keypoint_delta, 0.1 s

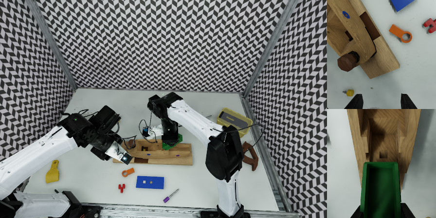R 41 678 392, 12 99 -1, 2 1 100, 39. L -190 641 325, 17 97 20, -55 26 -80, 45. Camera 817, 1 76 65, 100 -1 0

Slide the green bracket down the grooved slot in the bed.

R498500501499500542498499465 L500500500503499504498501496
